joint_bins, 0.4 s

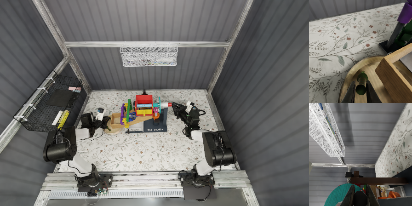R joints 4 90 32 59 -26 90, 418 -189 207, 85 53 0, 0 0 -100, 17. L joints 13 98 35 26 31 21, 407 308 62, 78 -36 -51, -42 -91 0, 15. Camera -119 -55 894, 63 0 -78, -1 -100 -1

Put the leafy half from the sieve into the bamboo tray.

128 128 128 128 128 128 2 131 131 123 134 130 130 33
